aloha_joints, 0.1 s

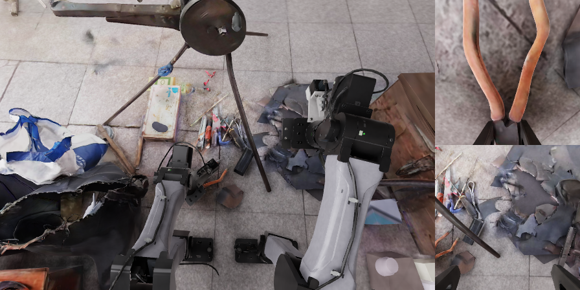R joints -13 77 99 -84 -5 -12, 278 -184 296, 46 -1 -89, -1 -100 1, 92. L joints -3 67 34 -49 10 44, 185 102 31, 11 -17 -98, -73 -68 3, 27. Camera 19 24 823, 39 1 -92, 3 -100 0
[-0.046, 1.177, 0.597, -0.856, 0.179, 0.763, 0.29, -0.229, 1.351, 1.721, -1.466, -0.082, -0.209, 1.00]

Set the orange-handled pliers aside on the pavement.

[-0.018, 1.231, 0.611, -0.765, 0.189, 0.763, 0.06, -0.229, 1.351, 1.721, -1.466, -0.082, -0.209, 1.00]
